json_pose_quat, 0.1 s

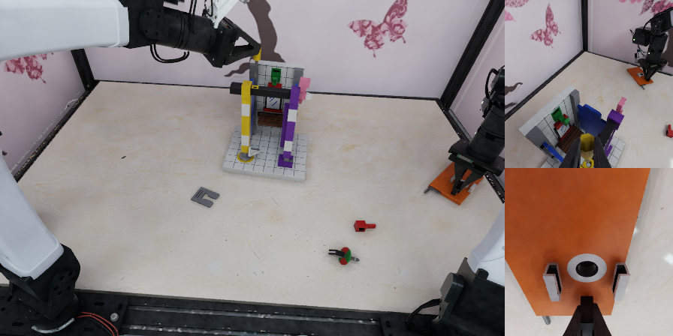R 327 -447 28, -13 10 -99, -71 -70 2, 10. L 393 30 294, 45 -82 -35, -88 -48 0, 14. Camera -193 5 543, 72 2 -69, 5 -100 3
{"right": {"position": [0.327, -0.447, 0.028], "rotation": [0.022, -0.919, 0.386, 0.082], "gripper": 0.010}, "left": {"position": [0.393, 0.030, 0.294], "rotation": [0.290, 0.706, -0.418, 0.493], "gripper": 0.014}}

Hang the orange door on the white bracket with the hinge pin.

{"right": {"position": [0.326, -0.446, 0.030], "rotation": [0.022, -0.918, 0.386, 0.084], "gripper": 0.000}, "left": {"gripper": 0.000}}
